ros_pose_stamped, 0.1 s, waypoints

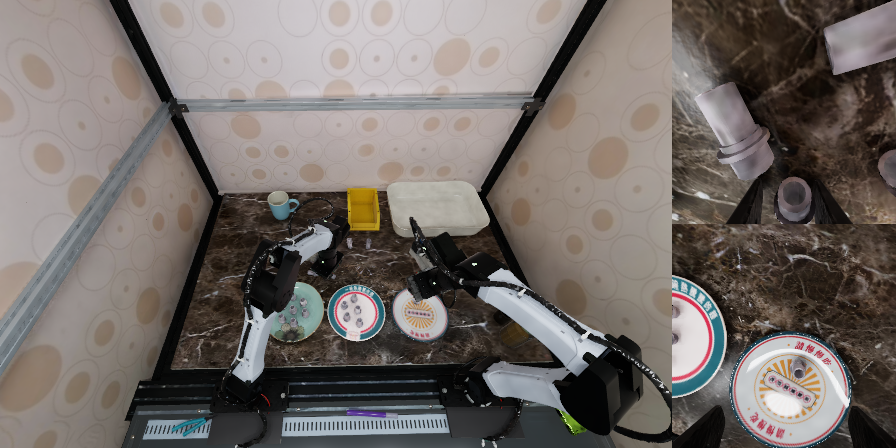R 251 -177 147, 35 14 -93, 36 -93 0, 80. L 359 95 13, -1 1 -100, 83 -55 -1, 33. Camera -107 76 877, 62 -1 -78, -2 -100 0
right_pose: {position: {x: 0.2507, y: -0.1768, z: 0.1471}, orientation: {x: -0.964, y: -0.181, z: -0.190, w: 0.036}}
right_gripper: {position: 0.0797}
left_pose: {position: {x: 0.3591, y: 0.0951, z: 0.0132}, orientation: {x: -0.881, y: -0.473, z: 0.002, w: 0.006}}
left_gripper: {position: 0.0331}

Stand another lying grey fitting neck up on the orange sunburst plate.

right_pose: {position: {x: 0.2512, y: -0.1763, z: 0.1474}, orientation: {x: -0.965, y: -0.177, z: -0.192, w: 0.037}}
right_gripper: {position: 0.0768}
left_pose: {position: {x: 0.3626, y: 0.0944, z: 0.0124}, orientation: {x: -0.882, y: -0.471, z: -0.003, w: -0.005}}
left_gripper: {position: 0.0148}
